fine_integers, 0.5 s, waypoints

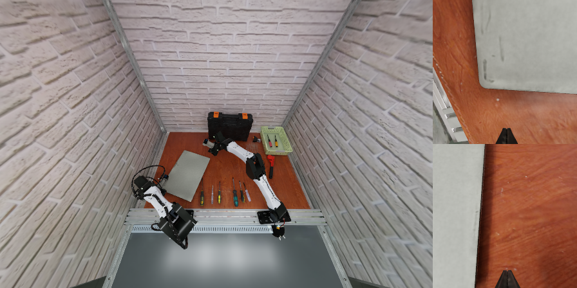R 463 121 62, 21 63 -75, 95 -31 1, 0. L 122 433 66, 25 15 -96, -33 -92 -23, 0. Camera -122 65 892, 62 0 -78, 0 -100 1
46326,12079,6208,-21079,-15377,-7988,0,12194,43326,6559,-28769,5352,-3291,0

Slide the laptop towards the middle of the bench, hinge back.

45595,12445,5639,-21057,-15414,-7597,0,12311,43373,5770,-28767,5355,-3310,0
